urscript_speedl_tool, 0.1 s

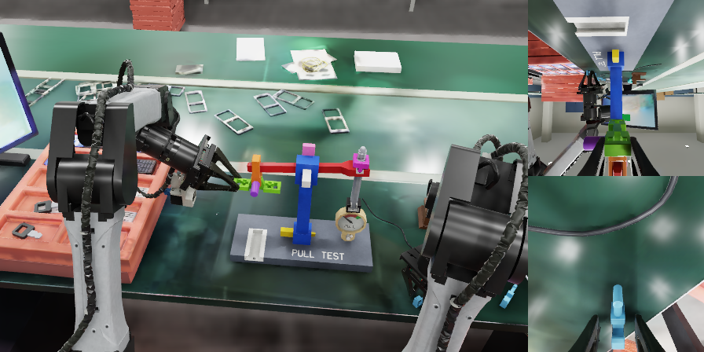R 287 716 501, -5 100 -2, 48 1 -88, 34. L -57 569 658, 85 51 -10, 12 0 99, 24. Camera 730, 0 64 76, 100 0 0

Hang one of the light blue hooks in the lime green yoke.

speedl(in_tool([-0.004, -0.004, 0.003, 0.05, -0.03, -0.03]), a=5) # right
rq_move(162) # right
speedl(in_tool([0.000, 0.000, 0.000, 0.00, 0.00, 0.00]), a=5) # left
rq_move(255) # left
